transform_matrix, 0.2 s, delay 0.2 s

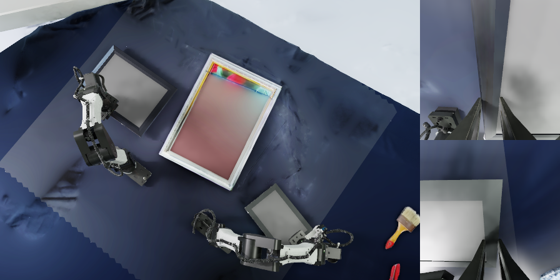R 174 -525 41, -1 1 -100, -26 -97 0, 20. L 137 431 63, -2 0 -100, 100 4 -2, 29. Camera 116 -121 1474, 13 10 -99, 60 -80 0
right matrix: 0.966 -0.258 -0.014 0.174 -0.258 -0.966 0.007 -0.525 -0.015 -0.003 -1.000 0.041; gripper: 0.020
left matrix: -0.039 0.999 -0.019 0.137 0.999 0.039 0.000 0.431 0.001 -0.019 -1.000 0.063; gripper: 0.029

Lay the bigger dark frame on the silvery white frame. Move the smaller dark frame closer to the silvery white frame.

right matrix: 0.966 -0.258 -0.002 0.176 -0.258 -0.966 0.017 -0.525 -0.006 -0.016 -1.000 0.041; gripper: 0.000
left matrix: -0.040 0.999 -0.010 0.138 0.999 0.040 -0.006 0.430 -0.006 -0.010 -1.000 0.063; gripper: 0.000
